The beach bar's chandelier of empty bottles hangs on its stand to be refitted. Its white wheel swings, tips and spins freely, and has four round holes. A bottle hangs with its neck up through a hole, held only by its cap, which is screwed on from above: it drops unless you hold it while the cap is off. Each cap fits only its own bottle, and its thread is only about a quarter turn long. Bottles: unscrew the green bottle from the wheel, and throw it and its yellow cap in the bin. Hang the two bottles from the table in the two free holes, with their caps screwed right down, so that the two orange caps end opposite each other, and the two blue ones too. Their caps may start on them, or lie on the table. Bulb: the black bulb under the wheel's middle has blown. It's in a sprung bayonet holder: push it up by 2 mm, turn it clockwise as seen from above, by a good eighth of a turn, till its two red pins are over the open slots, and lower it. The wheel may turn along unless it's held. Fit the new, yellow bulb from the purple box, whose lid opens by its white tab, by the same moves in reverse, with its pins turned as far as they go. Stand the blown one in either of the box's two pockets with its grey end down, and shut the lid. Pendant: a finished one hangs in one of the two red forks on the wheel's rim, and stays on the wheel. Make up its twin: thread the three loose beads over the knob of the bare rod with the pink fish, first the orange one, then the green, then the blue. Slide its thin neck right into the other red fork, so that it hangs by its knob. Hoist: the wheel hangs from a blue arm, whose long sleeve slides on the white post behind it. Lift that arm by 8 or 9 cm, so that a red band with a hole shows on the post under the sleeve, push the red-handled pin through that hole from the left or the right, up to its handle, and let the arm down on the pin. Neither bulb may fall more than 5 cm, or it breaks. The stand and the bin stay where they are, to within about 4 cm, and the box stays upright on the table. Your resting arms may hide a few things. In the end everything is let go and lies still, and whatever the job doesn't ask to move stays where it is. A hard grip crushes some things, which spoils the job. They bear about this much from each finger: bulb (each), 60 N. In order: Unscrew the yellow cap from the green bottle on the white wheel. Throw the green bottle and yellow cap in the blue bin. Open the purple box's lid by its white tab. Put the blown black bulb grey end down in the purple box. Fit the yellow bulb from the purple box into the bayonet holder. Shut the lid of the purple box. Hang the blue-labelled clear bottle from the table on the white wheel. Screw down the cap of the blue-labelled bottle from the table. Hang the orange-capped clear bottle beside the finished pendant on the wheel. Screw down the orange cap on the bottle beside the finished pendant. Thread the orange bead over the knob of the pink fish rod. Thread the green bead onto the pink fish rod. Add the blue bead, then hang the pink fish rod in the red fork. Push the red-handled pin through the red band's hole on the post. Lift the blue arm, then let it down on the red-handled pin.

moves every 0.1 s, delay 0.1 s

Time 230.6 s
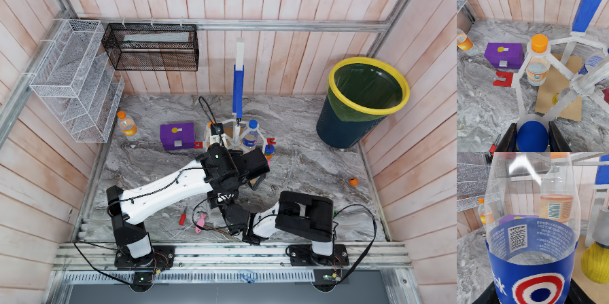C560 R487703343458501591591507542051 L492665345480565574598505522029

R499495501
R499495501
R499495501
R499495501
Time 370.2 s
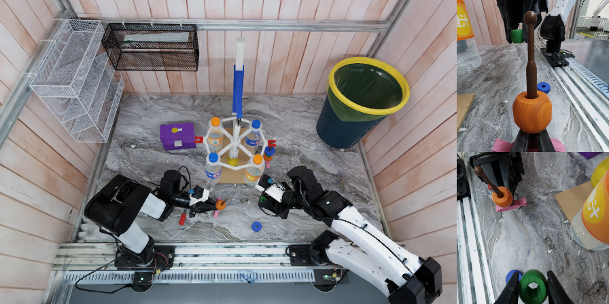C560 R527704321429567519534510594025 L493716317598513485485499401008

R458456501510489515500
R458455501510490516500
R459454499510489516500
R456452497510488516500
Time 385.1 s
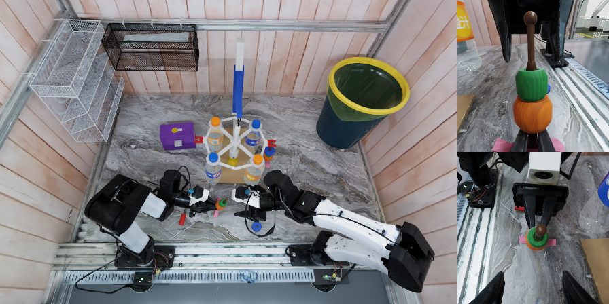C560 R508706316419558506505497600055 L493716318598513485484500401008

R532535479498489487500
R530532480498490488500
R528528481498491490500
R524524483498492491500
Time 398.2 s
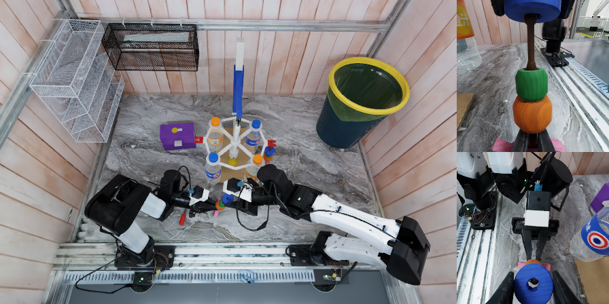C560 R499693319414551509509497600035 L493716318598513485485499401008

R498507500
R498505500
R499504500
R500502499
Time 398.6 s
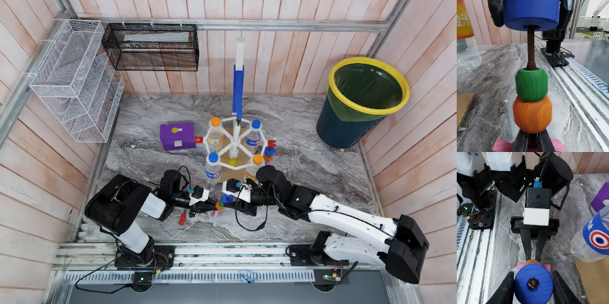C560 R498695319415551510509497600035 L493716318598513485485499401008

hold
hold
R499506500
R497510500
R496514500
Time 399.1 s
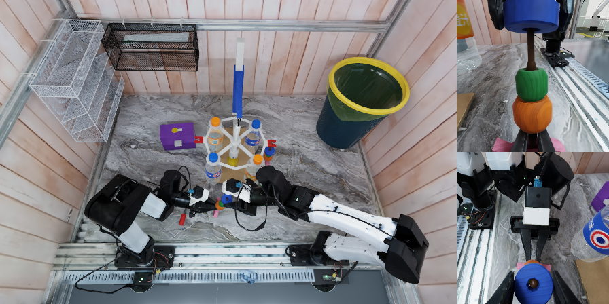C560 R498695319414551510509497600035 L493716318598513485485499401008

R495516500
R496510501
R498504501
R499500501500501500515
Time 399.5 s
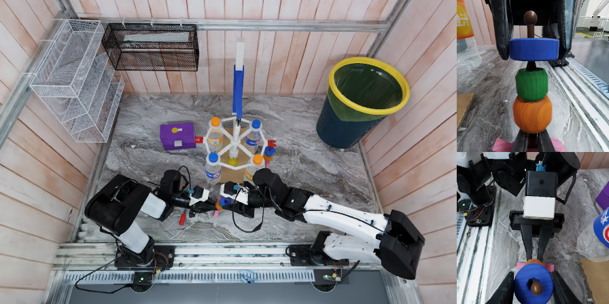C560 R497700318415552509509498600035 L493716317598513485485499401008

R499499501500501500515
R499498501500501500511
R500498502
R500498502
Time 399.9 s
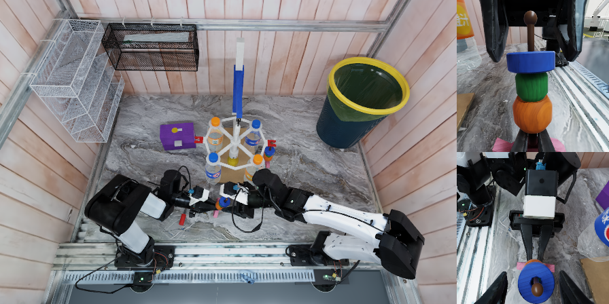C560 R497700318415552509509498600049 L493716317598513485485499401008

R500498501
R511491500
R523484498
R532476492506502499500
R537473488511503497500
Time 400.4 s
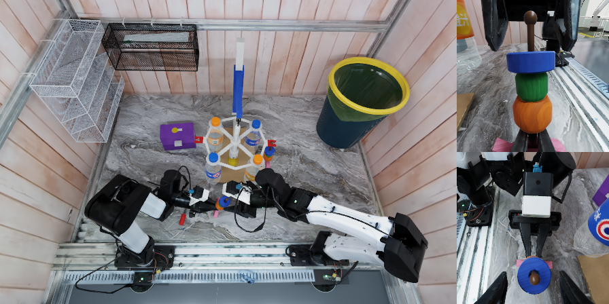C560 R501696319414550512512496599049 L493716317598513485485499401008

R530484487510503495500
R528492489512505492500 L488501504502496498494
R526495490515508491500 L475502508503492496494
R526492491517509492500 L463502511504488494494
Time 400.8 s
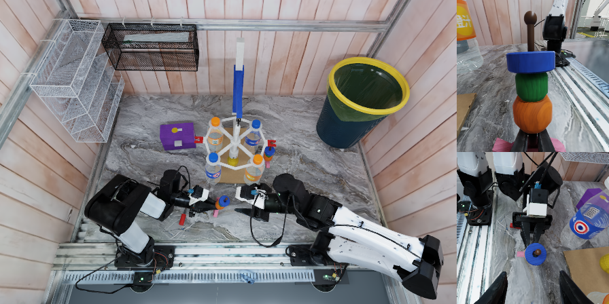C560 R508688315415548520515485598049 L491716319598513488488500401008

R525489494519510494500 L458502508504488493494
R522495501516511494500 L466499504506492493494
R522496503516511494500 L468495506506491494494
R524495504517512493500 L468493509505490495494
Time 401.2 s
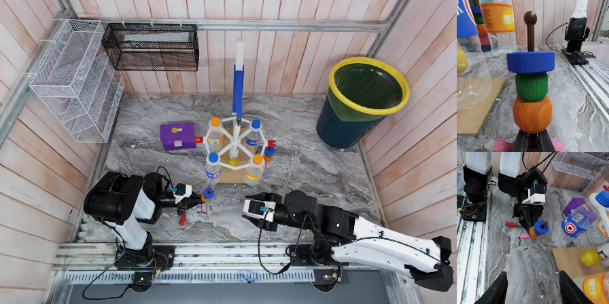C560 R513683309416544532519469593049 L479717325599508506506502400008

R523495504516510494500 L471493508503491495494
R522495506514510495500 L474492513501492496494
R520495508513510495500 L477491517499493496494
R519495506512508495500 L477491523497492497494
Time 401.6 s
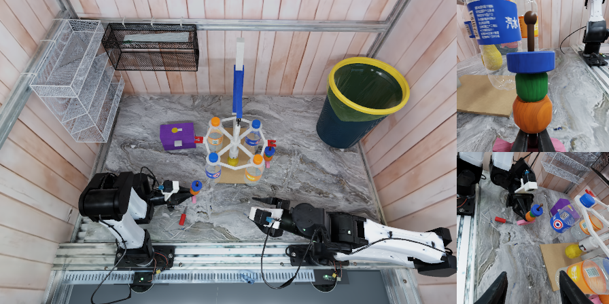C560 R518680308419541542523456587049 L469715332598504520520507402008

R514497505509506496500 L480487529497493497494
R511497507506506497500 L483485530495494497494
R508498507504505498500 L486484531495495497494
R506498506503503498500 L490480531494496497494
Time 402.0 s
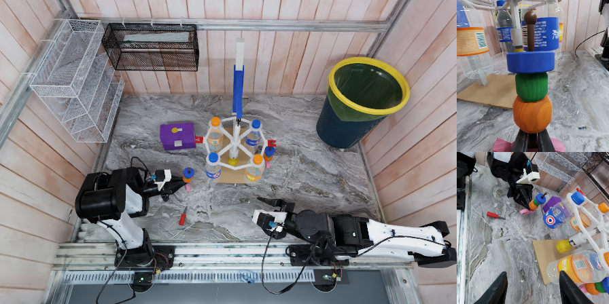C560 R521679308422540548526450583049 L463710342596502529529507404008

R505498504503502499500 L493479529495497497494
R504498503 L495481526495497497494
R504498503 L497483521495497497494
R502499502 L498489514496497498494
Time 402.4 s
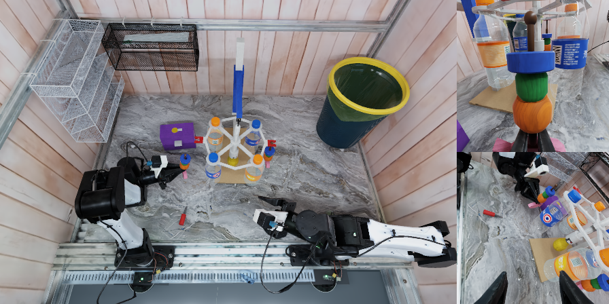C560 R522679309423540550527448581049 L461704351595500531531505405008

L498491513496497498494
L499492512497497499494
L500491512498497499494
L500492511498498499494
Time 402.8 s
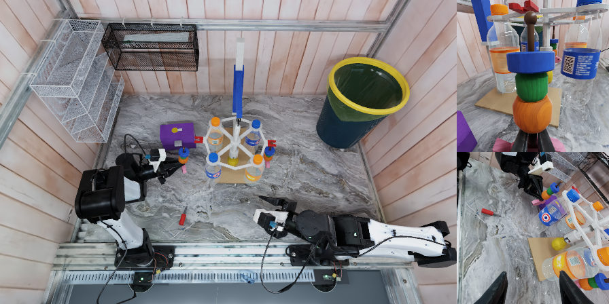C560 R522679309424540551526447581049 L460701355595499532532503405008

L501493509498498499494
L500493509
L500493509
L500493509
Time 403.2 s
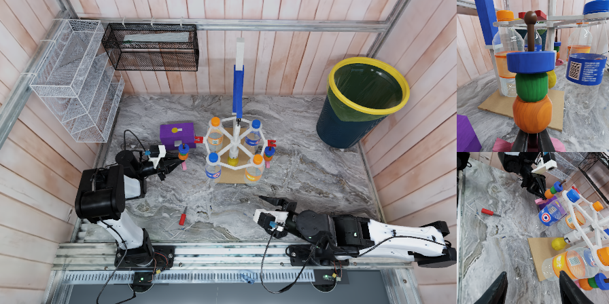C560 R522679309424540551526447580049 L460699357595499532532503405008

L501495507498498499494
L501497504497498499494
L501498502498498499494
L501499502
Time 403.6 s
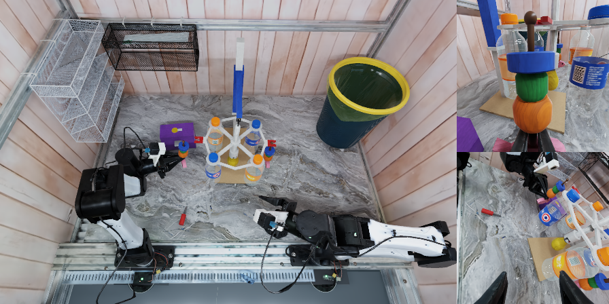C560 R522679309424540551526447580049 L460698359595499532532502405008

L500499502
L500499502
hold
hold
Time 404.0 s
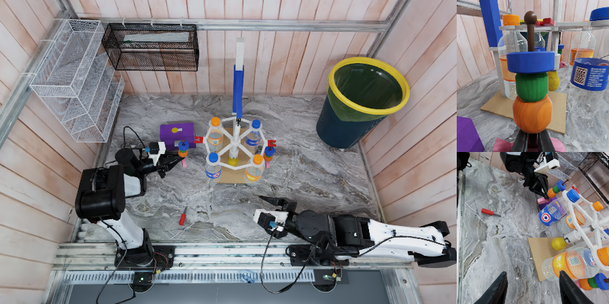C560 R522679309424540551526447580049 L460697359594499533533501406008

hold
hold
hold
hold
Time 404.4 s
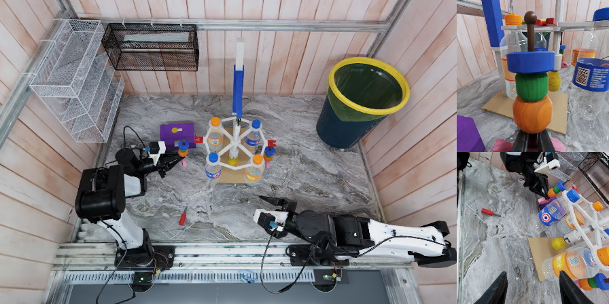C560 R522679309424540551526447580049 L460697360594499534534501406008

L505496499
L510492500
L513490501
L512492502
L509497504497499500494
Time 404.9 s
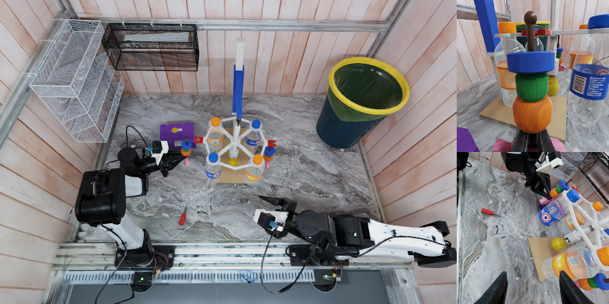C560 R522679309424540551526447580049 L463695359595498532532503405008

L508499504497499500494
L505500505
L505500505
L506499504
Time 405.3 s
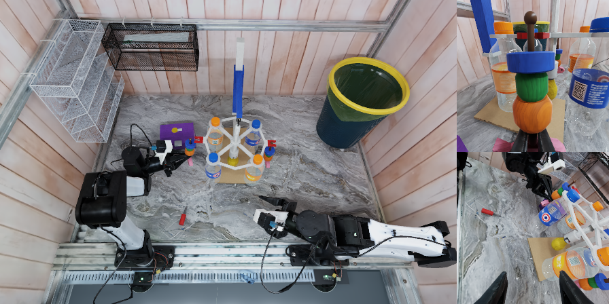C560 R522679309424540551526447580049 L466694359595499532533501405008

L505499504
L503499504
L500499504
L499499503
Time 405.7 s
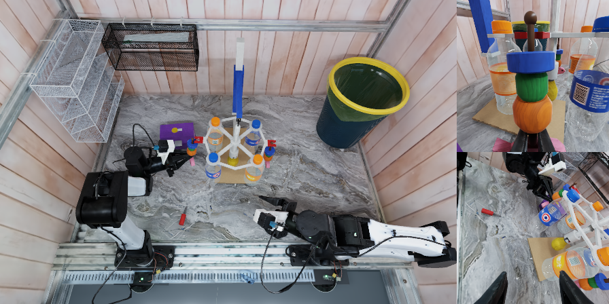C560 R522679309424540551526447580049 L468694359594499533533501406008

L500499503
L500499503
L500498503
L500498502
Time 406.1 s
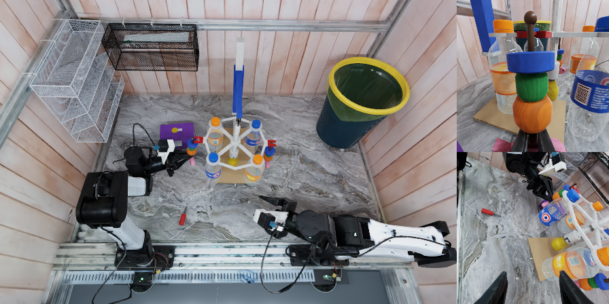C560 R522679309424540551526447580049 L468694360594499533533500406008

hold
hold
hold
hold
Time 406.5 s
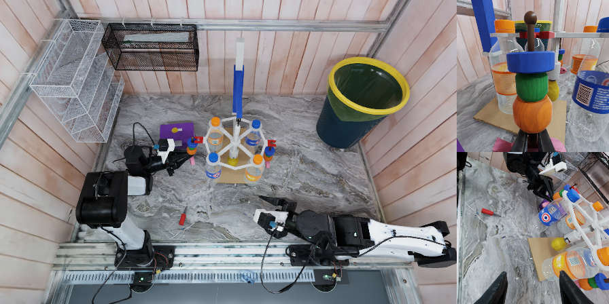C560 R522679309424540551526447580049 L468694360594499533533500406008

L503499500
L506500500
L508500500
L508500501
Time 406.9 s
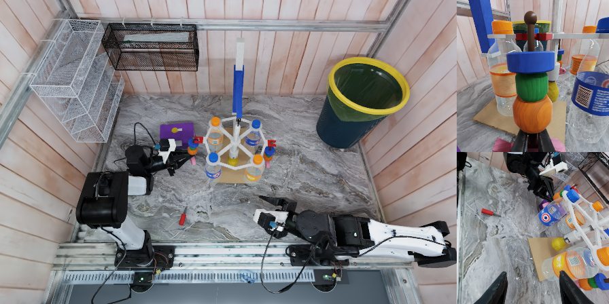C560 R522679309424540551526447580049 L469694360595499533533500405008

L507501501
L507501501
L508501501
L508501501
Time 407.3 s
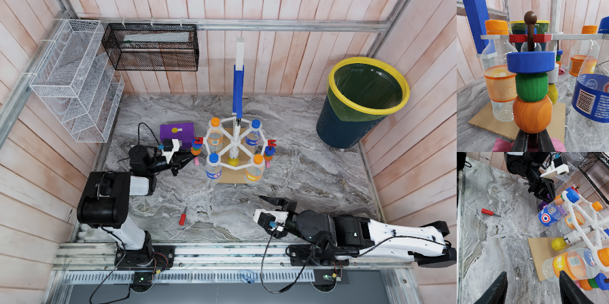C560 R522679309424540551526447580049 L472694360595499532532500405008

L505501501
L501501502
L500504501
L500507501
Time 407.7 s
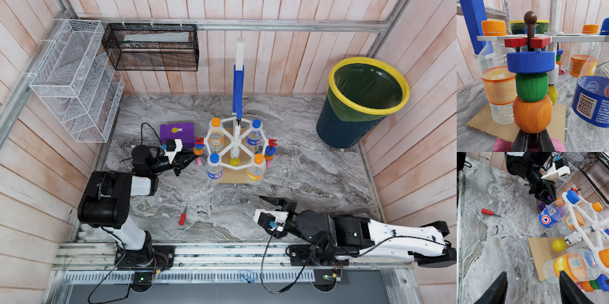C560 R522679309424540551526447581049 L474694360595499533533500405008

L500509501
L501513500
L501511500
L500509499
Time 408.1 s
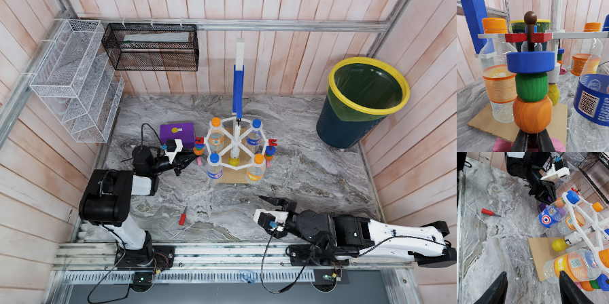C560 R522679309424540551526447581049 L474695361594499533533501406008

L500507498
L500507498
L500507498
L500508498
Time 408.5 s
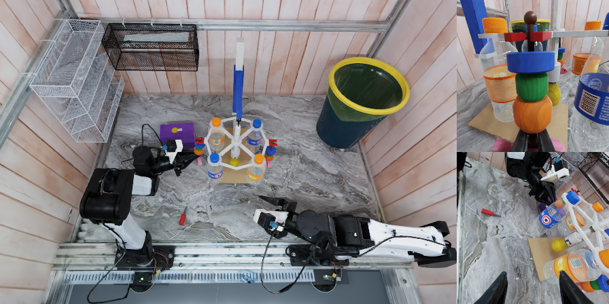C560 R522679309424539551526447581049 L474695361594499533533502406008

L500507498
L500505498
L500503498
hold
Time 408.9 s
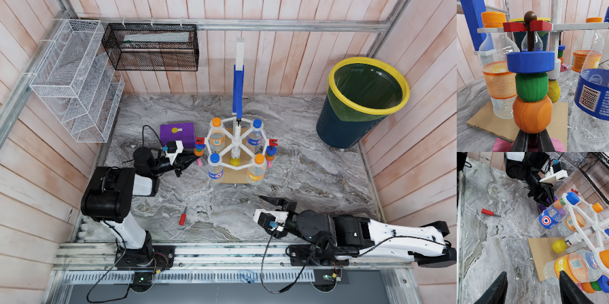C560 R522679309424539551526447581049 L474697360594499533533502406008

hold
hold
hold
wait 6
L500500500500500500540
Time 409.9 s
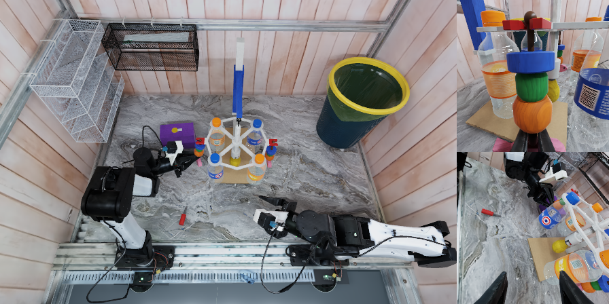C560 R522679309424539551526447581049 L474697360594499533533501406008

L500500500500500500540
L500500500500500500533
L500500500500500500507
hold
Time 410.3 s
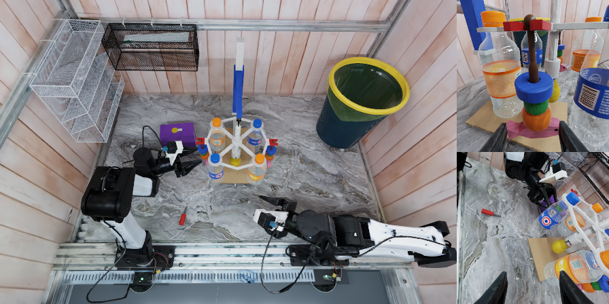C560 R522679309424539551526447581049 L474697360594499533533501406050

hold
hold
hold
L489500496
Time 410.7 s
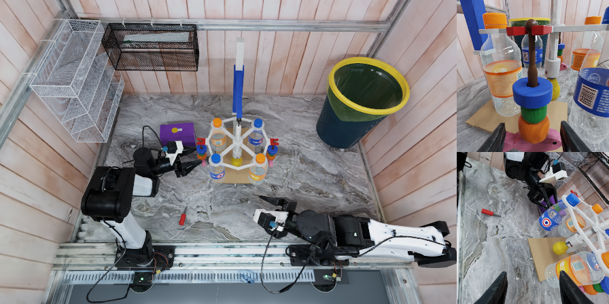C560 R522679309424539551526447581049 L474697360594499533533501406052

L478500492
L469500489
L465497487501500500500
L476498481499498503500
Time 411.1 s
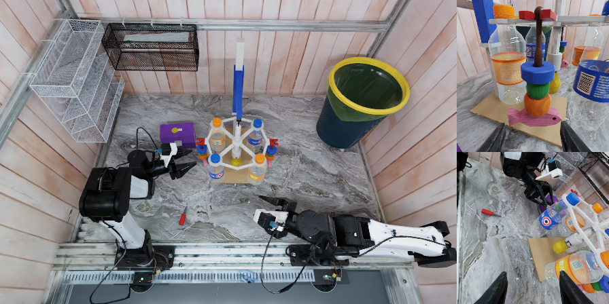C560 R522679309424539551526447581049 L467699359593500536536498407052

L485501477496495505500
L496509477491491508500
L499520482486487510500
L501529488481484512500
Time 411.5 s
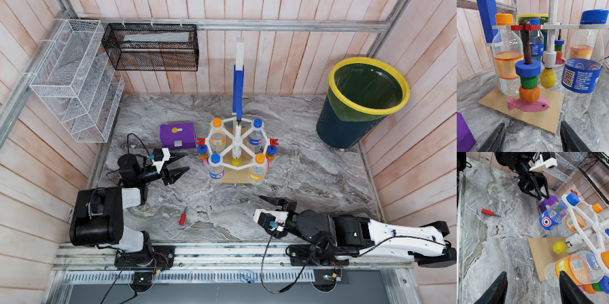C560 R522679309424539551526447581049 L463697353591504542542499409052

L502533491478483513500
L501532492477483515480
L498532492477482515480
L496529491477482516489
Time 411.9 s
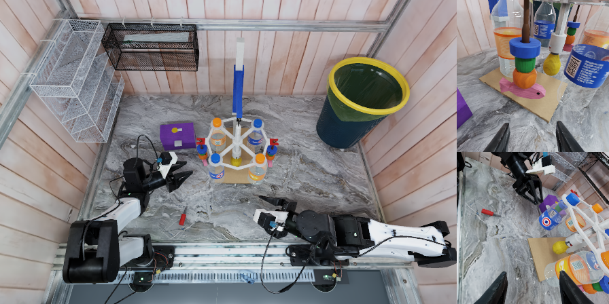C560 R522679309424539551526447581049 L466703349583522552555490417038

L495525491477482516500
L493520490477481516500
L492514491478481515500
L490510489479480514500
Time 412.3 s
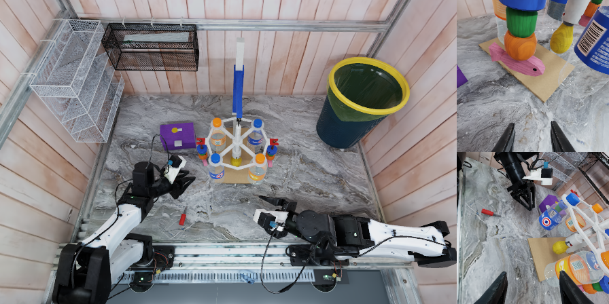C560 R522679309424539551526447581049 L467710345570545555567483428033

L489510486479479514500
L488510483479479514500
L487509481480478514500
L485510479481477514500
